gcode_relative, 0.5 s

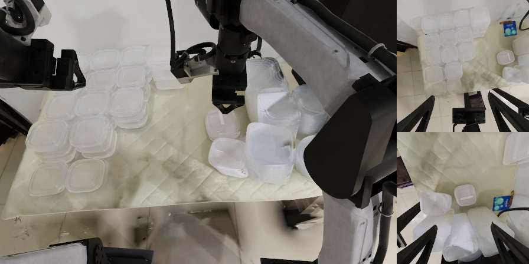R 366 -24 199, 14 7 -99, 99 3 15, 92. L 275 277 316, 47 1 -88, 0 -100 -1, 92. Camera -8 -8 597, 55 8 -83, 7 -100 -5

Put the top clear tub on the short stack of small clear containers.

T1 G91 G1 X12.8 Y0.9 Z-67.4 A-3.5 B5.5 C3.3 S91.8
